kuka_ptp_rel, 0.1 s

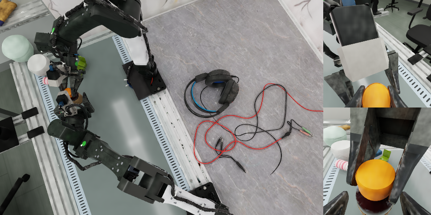R joints 130 153 121 9 44 15, -323 297 90, 14 95 -29, 99 -14 2, 81. L joints 151 93 56 -47 -65 -82, -322 301 140, -45 -78 -44, -86 51 -2, 33. Camera -106 -60 876, 10 23 -97, 91 -41 0

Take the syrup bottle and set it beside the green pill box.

R: PTP_REL {A1 -0.03, A2 -0.04, A3 -0.04, A4 -0.03, A5 0.01, A6 0.11}
R: GRIP(40.0)
L: PTP_REL {A1 -0.01, A2 -0.01, A3 0.00, A4 0.14, A5 -0.02, A6 0.00}
L: GRIP(21.3)
